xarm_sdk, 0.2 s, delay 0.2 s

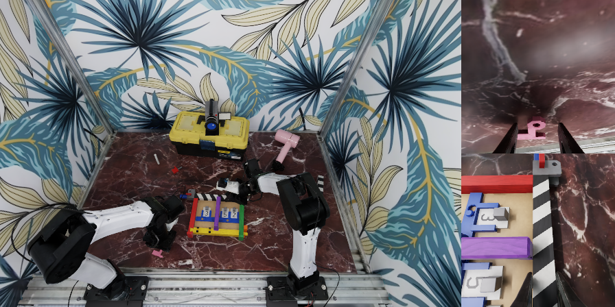R 337 -62 26, 4 70 -72, 100 -5 1, 22. L 132 175 17, -19 4 -98, -29 -96 2, 41. Camera -109 -63 898, 62 -1 -79, 0 -100 2
right.set_servo_cartesian([336.7, -62.4, 25.6, 179.4, -44.2, 87.3])
right.set_gripper_position(204)
left.set_servo_cartesian([131.6, 175.4, 17.2, 179.1, 11.3, -17.2])
left.set_gripper_position(380)

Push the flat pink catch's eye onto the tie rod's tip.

right.set_servo_cartesian([336.8, -62.4, 25.6, 179.4, -44.2, 87.3])
right.set_gripper_position(89)
left.set_servo_cartesian([131.8, 175.9, 13.0, 180.1, 11.6, -17.9])
left.set_gripper_position(376)
